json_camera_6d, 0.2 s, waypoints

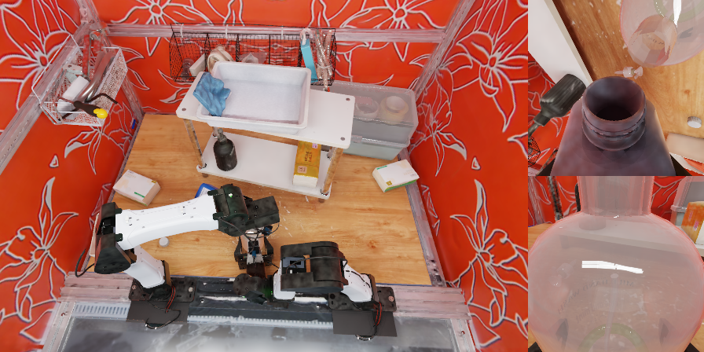R -38 201 920, -12 -79 60, 99 -11 6, 74. L -97 93 811, -18 -7 98, -43 91 -2, 64. Camera 932, 0 -55 -84
{"right": {"position": [-0.038, 0.201, 0.920], "rotation": [-0.017, -0.599, -0.800, 0.992, -0.110, 0.062], "gripper": 0.074}, "left": {"position": [-0.097, 0.093, 0.811], "rotation": [0.887, 0.420, 0.192, -0.425, 0.905, -0.015], "gripper": 0.064}}

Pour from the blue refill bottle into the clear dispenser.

{"right": {"position": [-0.038, 0.201, 0.920], "rotation": [-0.020, -0.608, -0.794, 0.991, -0.116, 0.064], "gripper": 0.033}, "left": {"position": [-0.079, 0.102, 0.816], "rotation": [0.932, 0.363, -0.010, -0.363, 0.931, -0.031], "gripper": 0.024}}
